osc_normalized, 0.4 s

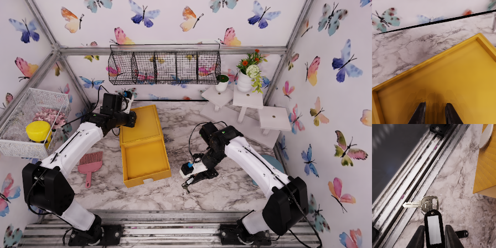R 159 -89 208, -32 57 -76, 87 50 1, 22. L 448 186 237, 70 -18 -69, -26 -97 0, 21. Camera -117 -62 893, 62 0 -78, 0 -100 0

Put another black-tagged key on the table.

[-0.001, 0.006, -0.358, -0.035, 0.030, -0.058, 0.53, 0.000, 0.000, 0.000, 0.000, 0.000, 0.000, 0.54]
